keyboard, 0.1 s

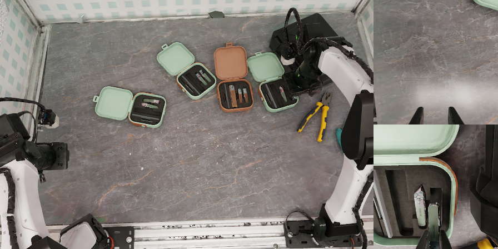R 312 836 439, -1 100 6, 96 -1 28, 11. L -354 779 227, 0 94 34, 100 0 2, 27. Camera 880, -2 93 37, 100 2 0

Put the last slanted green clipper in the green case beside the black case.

R> x11
